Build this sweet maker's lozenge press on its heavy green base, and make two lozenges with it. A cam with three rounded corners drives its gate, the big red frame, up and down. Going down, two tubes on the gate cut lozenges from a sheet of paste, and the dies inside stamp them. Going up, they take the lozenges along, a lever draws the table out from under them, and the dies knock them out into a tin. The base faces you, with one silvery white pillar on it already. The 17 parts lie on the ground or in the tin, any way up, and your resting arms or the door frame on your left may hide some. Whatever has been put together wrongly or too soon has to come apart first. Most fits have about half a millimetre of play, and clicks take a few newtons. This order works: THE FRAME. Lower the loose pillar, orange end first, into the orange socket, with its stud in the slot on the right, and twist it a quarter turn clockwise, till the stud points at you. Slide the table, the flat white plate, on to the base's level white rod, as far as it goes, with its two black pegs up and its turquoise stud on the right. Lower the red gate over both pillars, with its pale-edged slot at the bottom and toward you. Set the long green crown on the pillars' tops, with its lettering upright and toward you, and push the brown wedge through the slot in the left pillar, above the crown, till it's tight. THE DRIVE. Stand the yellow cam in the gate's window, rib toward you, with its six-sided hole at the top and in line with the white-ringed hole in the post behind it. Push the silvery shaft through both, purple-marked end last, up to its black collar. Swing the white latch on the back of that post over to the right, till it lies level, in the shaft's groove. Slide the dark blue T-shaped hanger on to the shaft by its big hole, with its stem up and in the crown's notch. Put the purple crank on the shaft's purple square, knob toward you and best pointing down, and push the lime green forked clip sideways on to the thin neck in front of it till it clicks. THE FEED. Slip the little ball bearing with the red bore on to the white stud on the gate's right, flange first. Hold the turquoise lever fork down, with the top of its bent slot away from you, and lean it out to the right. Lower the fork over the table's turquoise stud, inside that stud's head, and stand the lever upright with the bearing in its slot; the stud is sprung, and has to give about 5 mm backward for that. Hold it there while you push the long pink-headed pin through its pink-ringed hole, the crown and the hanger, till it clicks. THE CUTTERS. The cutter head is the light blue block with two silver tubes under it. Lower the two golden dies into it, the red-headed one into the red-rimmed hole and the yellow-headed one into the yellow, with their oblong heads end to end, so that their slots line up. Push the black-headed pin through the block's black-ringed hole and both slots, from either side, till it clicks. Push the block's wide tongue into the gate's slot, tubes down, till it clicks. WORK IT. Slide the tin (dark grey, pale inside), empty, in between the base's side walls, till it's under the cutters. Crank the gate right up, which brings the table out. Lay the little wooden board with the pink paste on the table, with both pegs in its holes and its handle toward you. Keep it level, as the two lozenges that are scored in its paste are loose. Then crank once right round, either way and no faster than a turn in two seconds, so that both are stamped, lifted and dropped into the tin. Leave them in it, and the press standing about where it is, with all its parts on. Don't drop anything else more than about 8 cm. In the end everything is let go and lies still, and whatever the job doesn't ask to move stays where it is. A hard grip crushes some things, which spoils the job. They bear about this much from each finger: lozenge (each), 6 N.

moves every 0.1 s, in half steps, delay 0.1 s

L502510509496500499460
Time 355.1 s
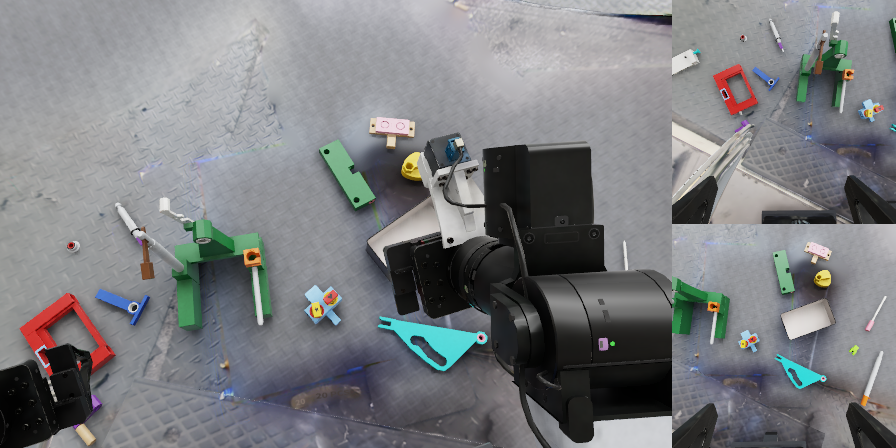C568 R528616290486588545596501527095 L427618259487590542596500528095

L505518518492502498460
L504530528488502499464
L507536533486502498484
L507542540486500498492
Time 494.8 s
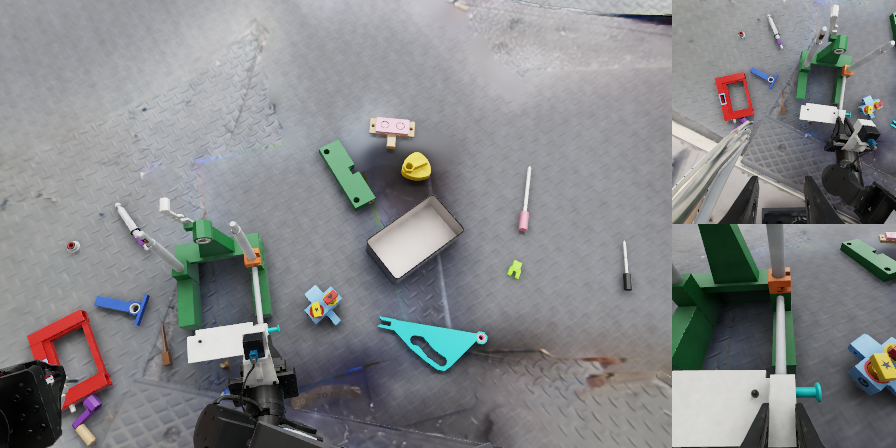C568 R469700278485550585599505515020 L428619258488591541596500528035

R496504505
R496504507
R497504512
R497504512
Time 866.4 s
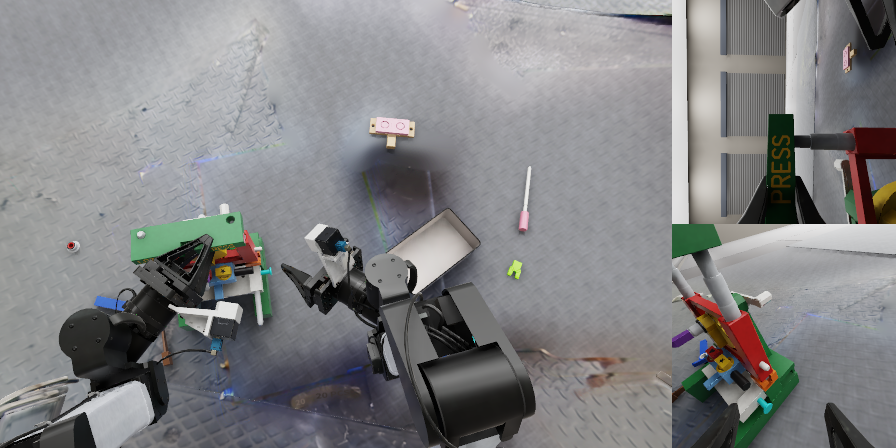C568 R484681310422526556561520576063 L457654307557501582501600498018

L501508498
L501508498
L501508498
L501506498
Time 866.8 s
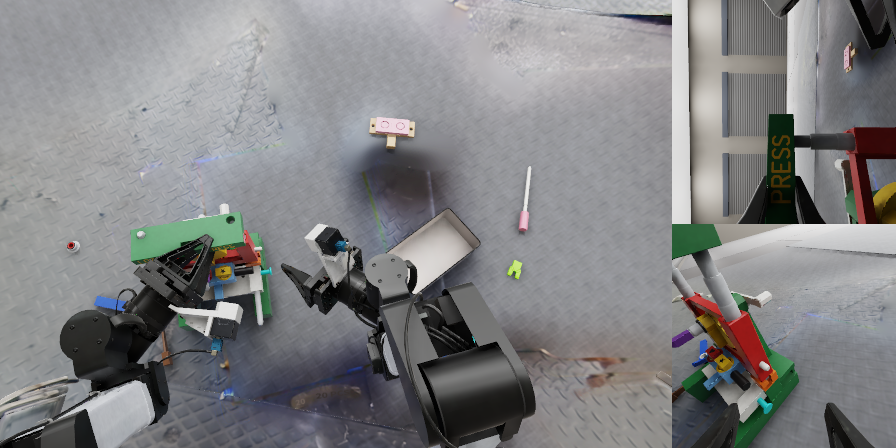C568 R484681310422526556561520576063 L457654307557501582500600499018

L501506498
L501506498
L501506498
L502504499
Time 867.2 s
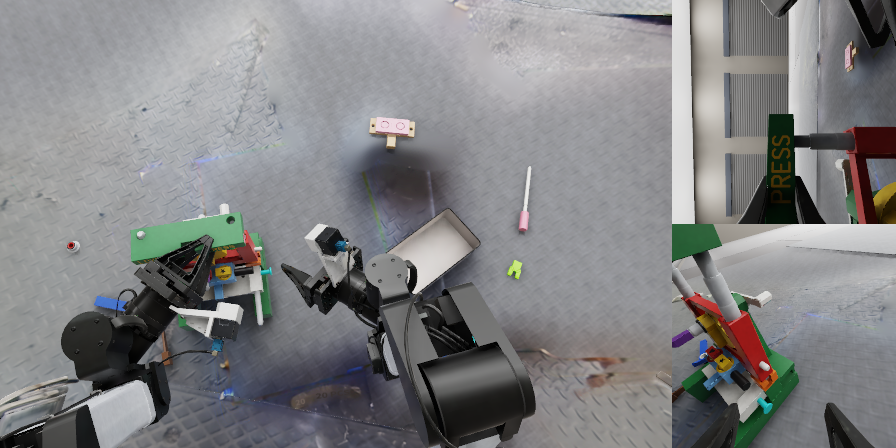C568 R484681310422526556561520576063 L457655307557500582500600500018

L502504499
L502504499
L501504498
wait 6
L502506499
L502508499
L502510499
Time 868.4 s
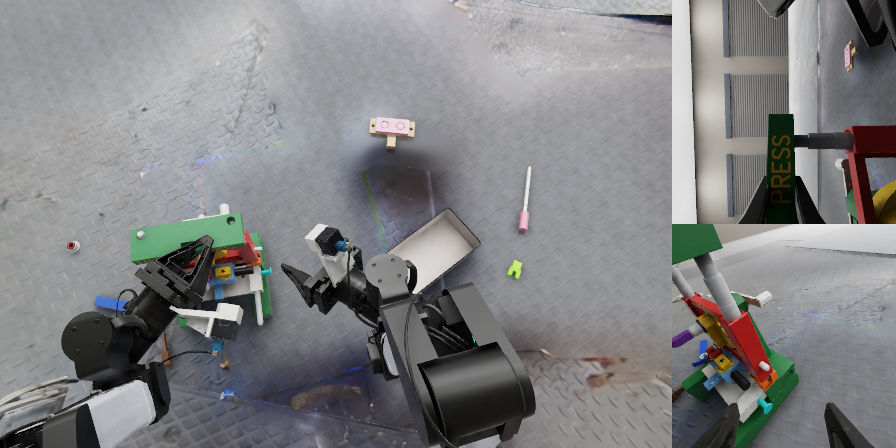C568 R484681310422526556561520576063 L457655307557500582499600501018

L502512499
L502514499
L502516499495500496490
L502518499493500496490
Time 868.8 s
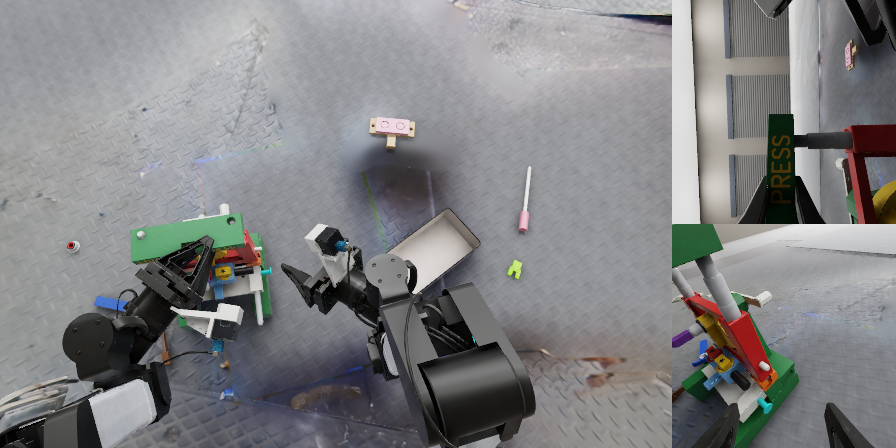C568 R484681310422526556561520576063 L457655307557499582498600502018

L502520499493500496490
L502524499493500496490
L502526499493500496490
L502528499491500495490
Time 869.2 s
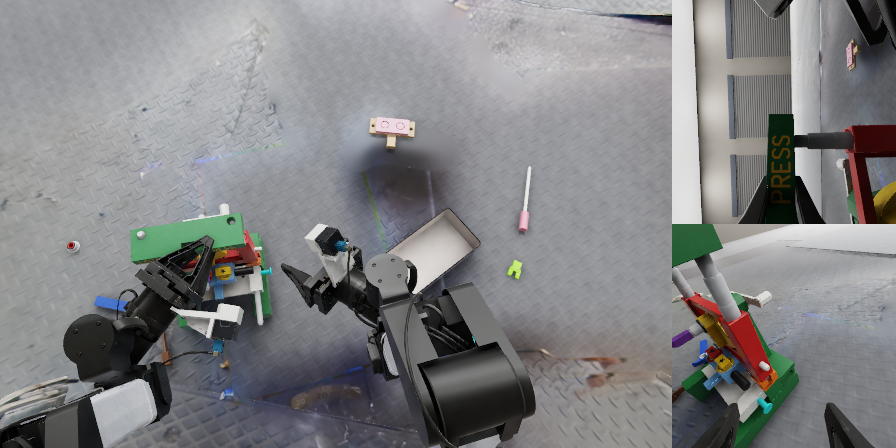C568 R484681310422526556561520576063 L457655307557498582498600504018

L502530499488500497490
L502534499488500497490
L502536499487500496490
L502538499487500496490
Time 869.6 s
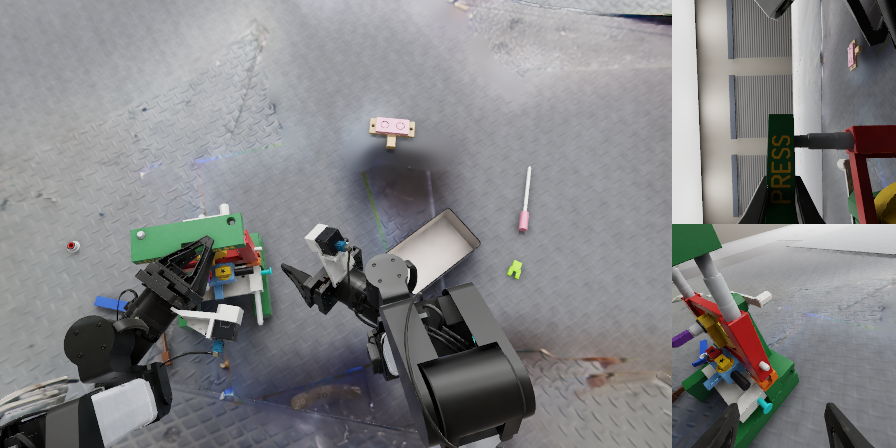C568 R484681310422526556561520576063 L457655307557497582499600504018

L502540499487500496490
L502540499487500496490
L502540499487500496490
L502540499487500496490
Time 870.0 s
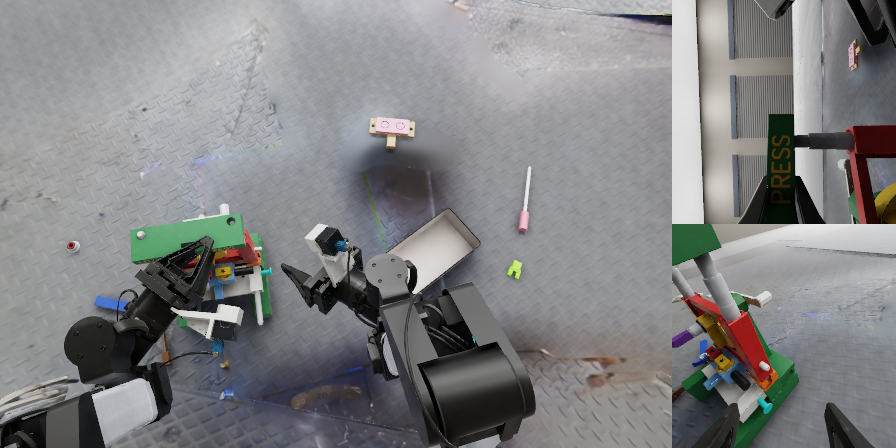C568 R484681310422526556561520576063 L457655307558497582499600505018

L502540499485500496490
L502540499485500496490
L502540499485500496490
L502540499485500496490
L502540499485500496490
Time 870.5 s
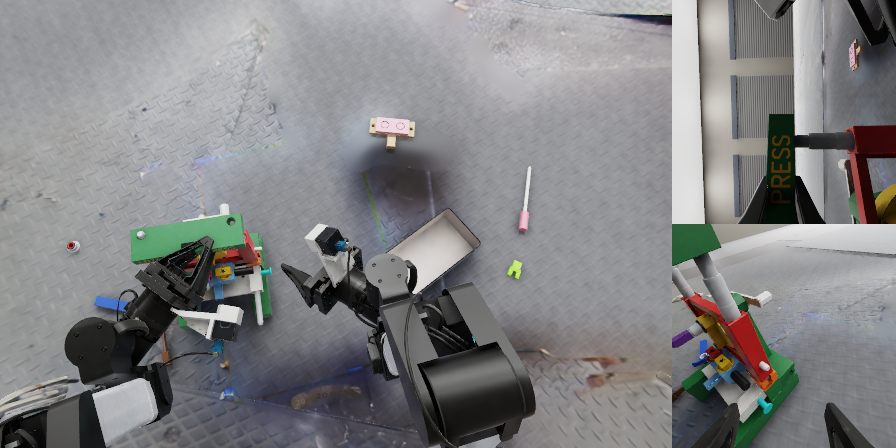C568 R484681310422526556561520576063 L457655307558496582499600505018

L502540499485500496490
L502540499485500496490
L502540499485500496490
L502540499485500496490
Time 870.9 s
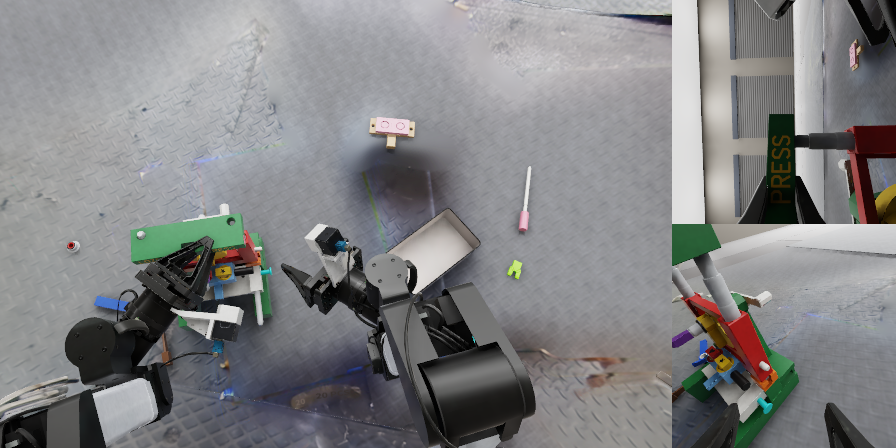C568 R484681310422526556561520576063 L457655307558496582499600505018

L502540499484500498490
L502532499484500498490
L502526501486498498490
L502518501486498498490
L502512501488498499490
L502506501488498499490
L502498501490498497490
L502500501490498497490
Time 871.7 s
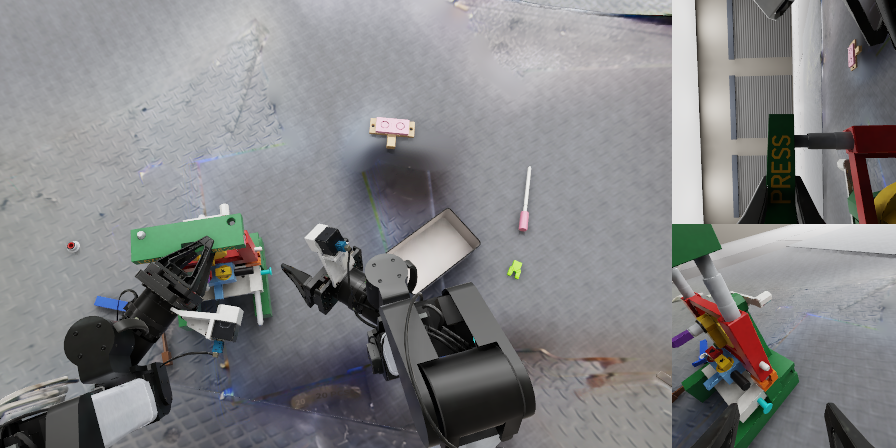C568 R484681310422526556561520576063 L457655307558498582498600504018

L501500502490498497490
L502500501490498497490
L502500501491498495490
L502500501491498495490
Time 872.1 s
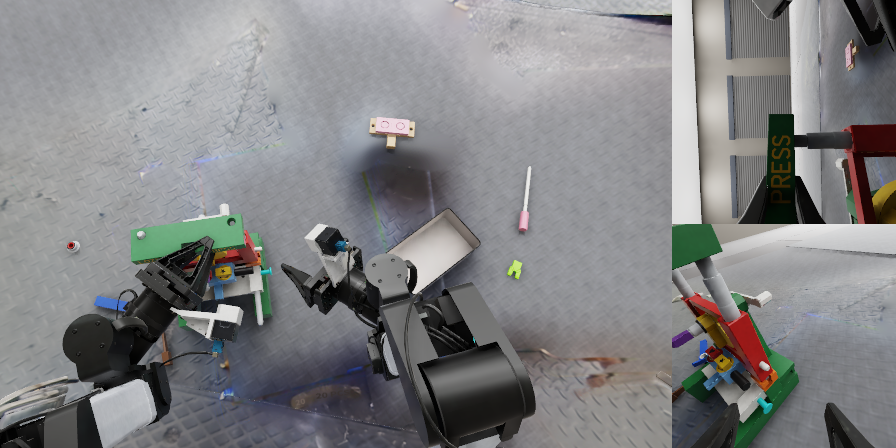C568 R484681310422526556561520576063 L457655307558499582498600503018

L502502501491498495490
L501504502493498496490
L499506502495498496490
L498506501
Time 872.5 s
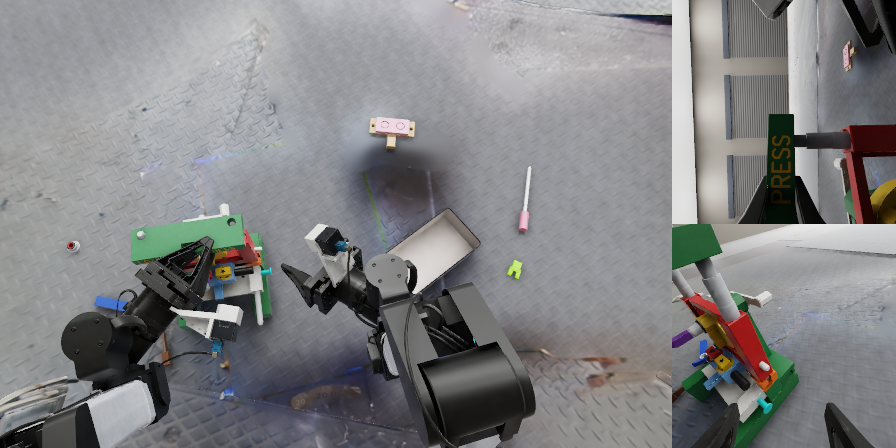C568 R484681310422526556561520576063 L457656307557500582498600501018

L498504501
L499506502
L499506502
L498508501
L498510501
L498510501
L499510502
L499510502
L499510502
L498508501
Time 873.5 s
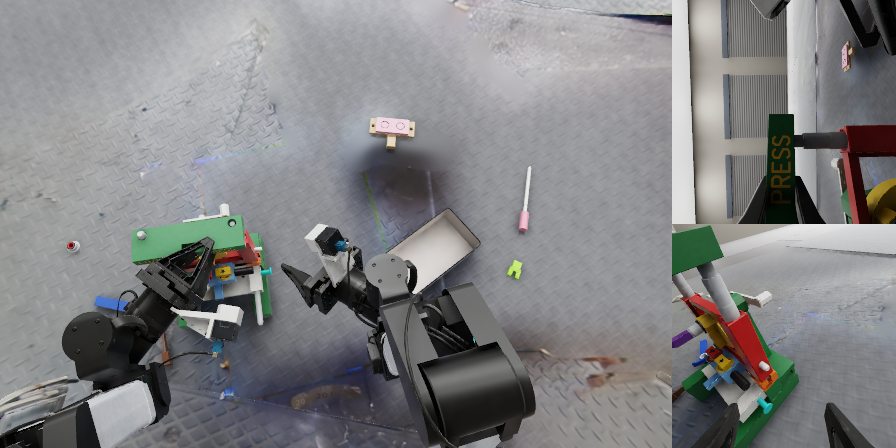C568 R484681310422526556561520576063 L457656307557501582498600500018

L498506501
L498504501
hold
L499504502
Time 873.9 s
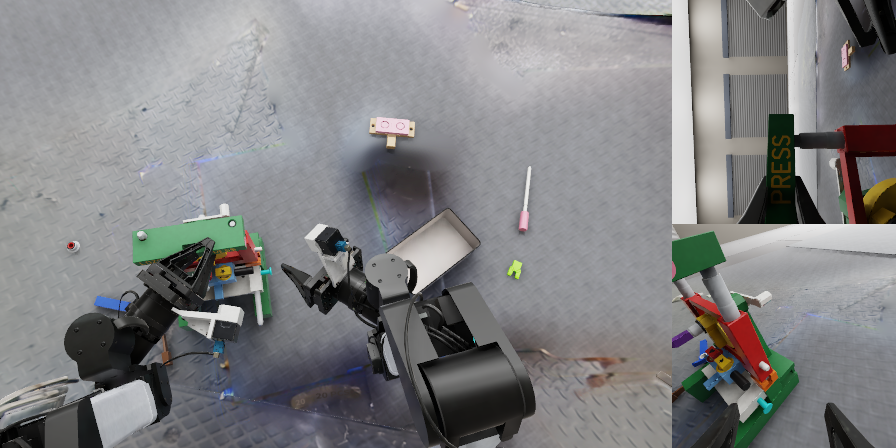C568 R484681310422526556561520576063 L457657307557500582498600501018

L500504500
L500504500
L500502500
L500504500
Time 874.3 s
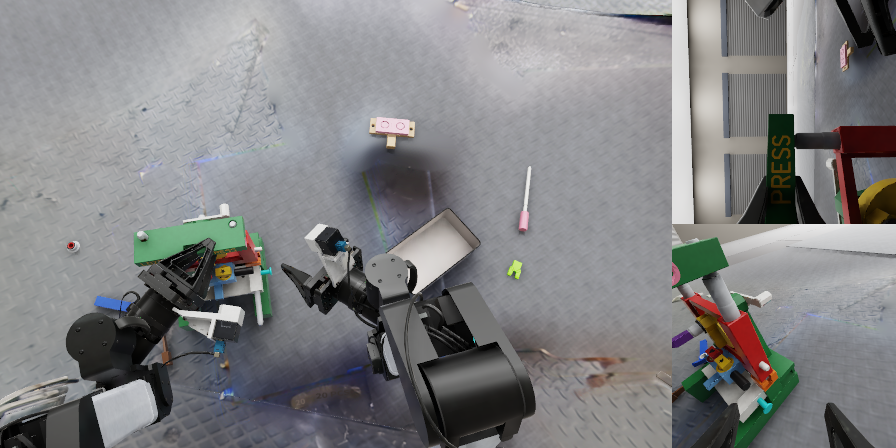C568 R484681310422526556561520576063 L457658307557501582499600500018

hold
L500502500
L500500500
L500502500
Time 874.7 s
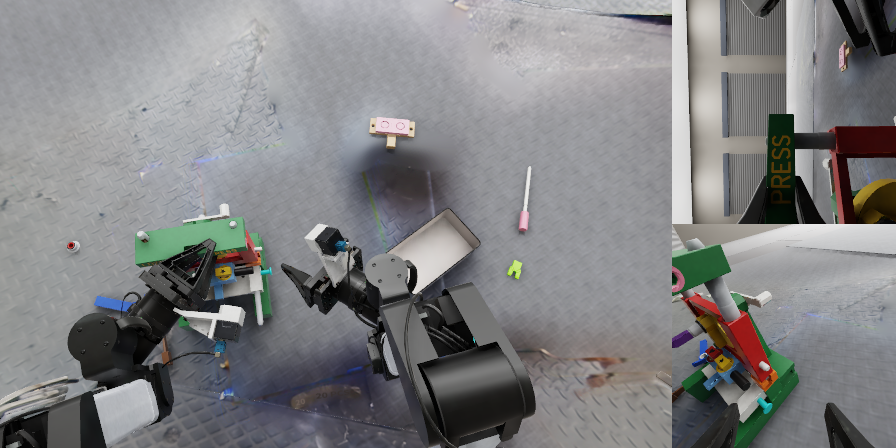C568 R484681310422526556561520576063 L457659307557501582499600499018

hold
hold
hold
hold
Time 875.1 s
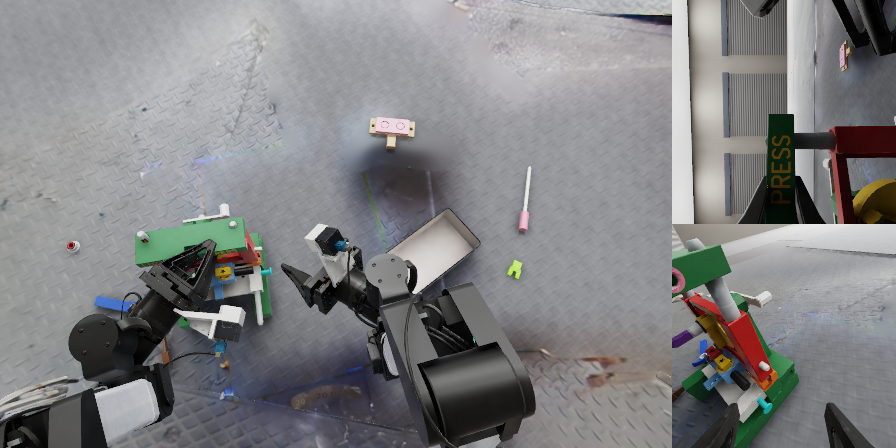C568 R484681310422526556561520576063 L457659307557501582499600500018

hold
L502502501500500500521
L502502501500500500521
L502500501500500500518
L497492503
L499490504
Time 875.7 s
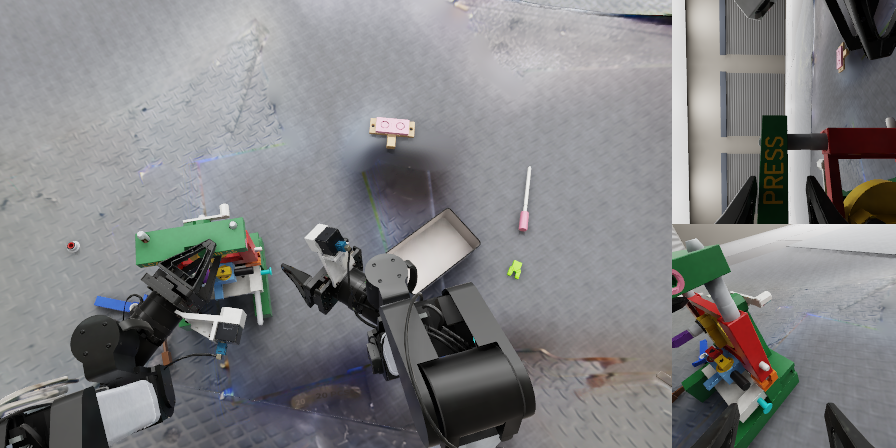C568 R484681310422526556561520576063 L457660306557502582500600498038

L499490504
L499490504
L497492503
L497490503
L499492504
L499492504
L499494502
L500496500
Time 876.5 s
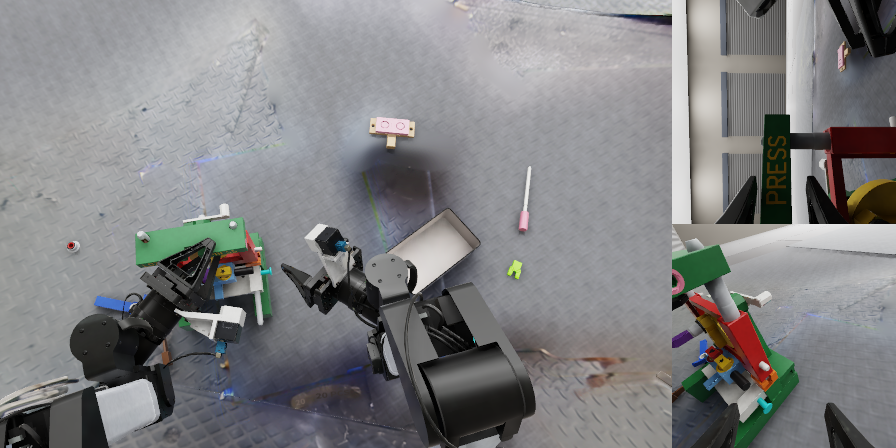C568 R484681310422526556561520576063 L457660307557501582500600499038

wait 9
L503496482
L506496464
L509496446
L508498442
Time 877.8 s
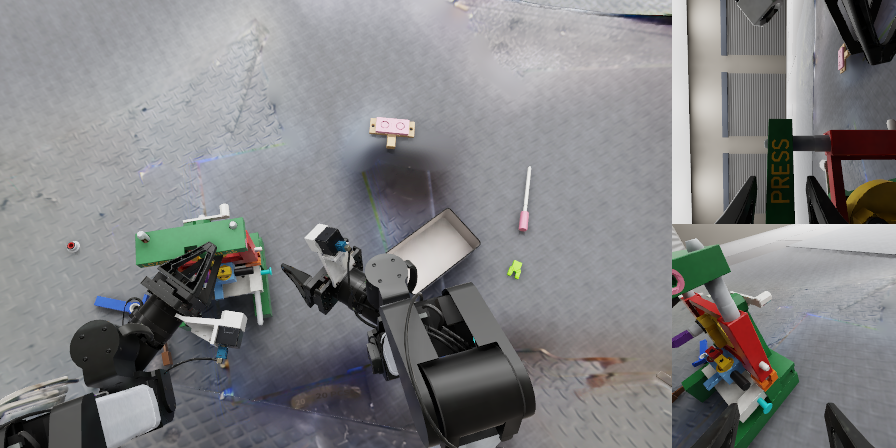C568 R484681310422526556561520576063 L458659304557501582500600499038

L495504451493490494500
L486510461485480485500
L476516468477472477500
L468522472475466472500
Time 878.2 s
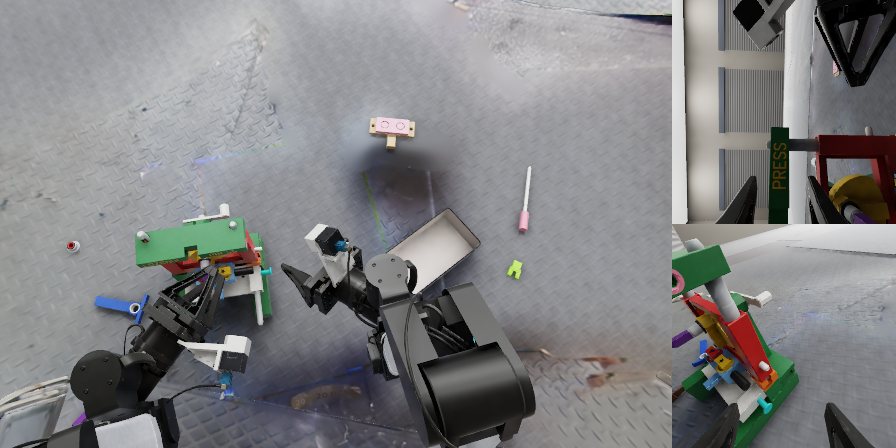C568 R484681310422526556561520576063 L459659296553503585503600495038

L462528474471462471500
L458534473469460468500
L455536475468460468500
L453544474466460465500
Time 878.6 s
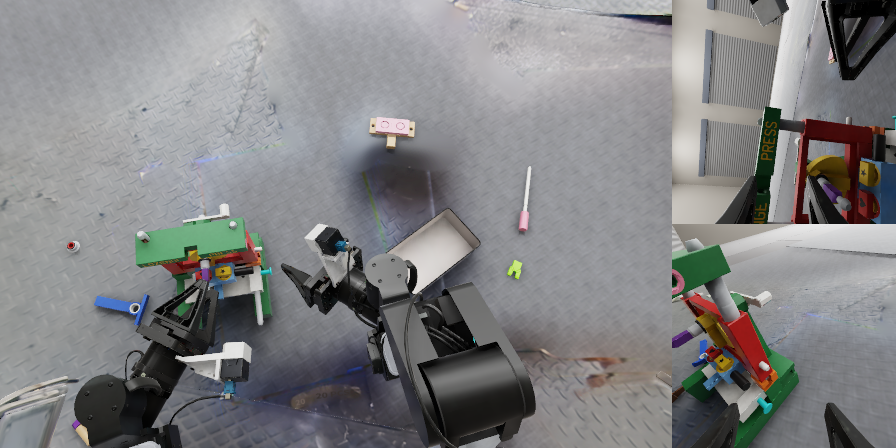C568 R484681310422526556561520576063 L455662291540507592516598485038

L454550472464460465500
L452556470464460465500
L453558468464458465500
L453560468464458465500
